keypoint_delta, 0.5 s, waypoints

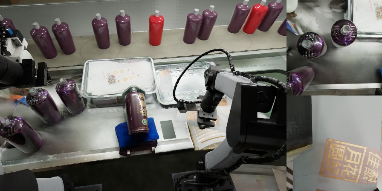R 248 668 382, 0 100 1, 15 -1 99, 85. L -317 397 345, -5 88 48, 99 -1 12, 93. Camera 711, 1 80 60, 100 -1 0

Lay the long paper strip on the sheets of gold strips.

R496506497500499504499500495 L500500500
